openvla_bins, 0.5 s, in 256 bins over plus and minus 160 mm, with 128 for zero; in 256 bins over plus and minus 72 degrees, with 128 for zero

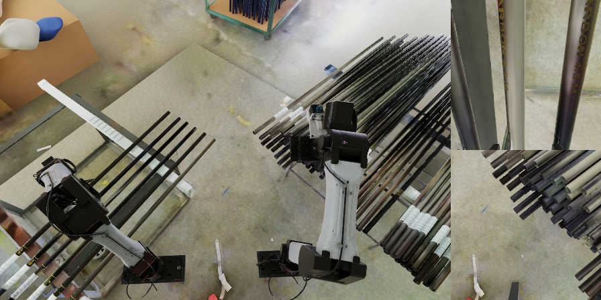R 246 -3 758, 0 2 100, 100 -4 0, 95. L -493 192 971, 6 52 85, -80 -48 35, 37. Camera 978, -1 -50 -86

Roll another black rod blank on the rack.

128 128 128 128 128 128 255 146 160 155 146 107 141 105
